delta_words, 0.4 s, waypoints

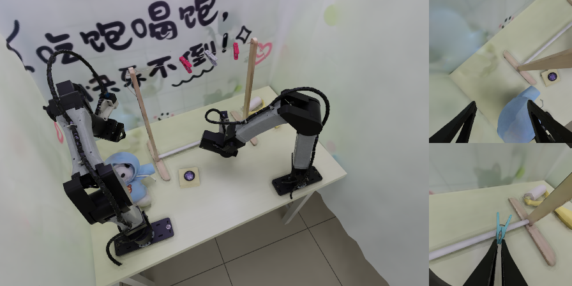R 48 804 639, 2 51 86, 99 -11 4, 9. L -349 638 502, 9 90 42, 97 2 -25, 79. Camera 878, 0 81 58, 100 0 0

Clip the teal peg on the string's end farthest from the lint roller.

R left 10 down 15 near 57 tipnear 1 ccw 12 tipleft 2 close 3 L near 1 tipaway 0 open 1
